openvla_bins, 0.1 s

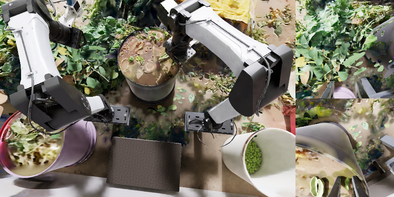R 115 -152 641, 6 26 96, 65 72 -24, 20. L -260 -221 616, 18 -11 98, 93 34 -13, 36. Camera 923, -5 -23 -97

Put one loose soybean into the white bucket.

128 128 127 126 128 126 53 128 128 128 128 128 128 97
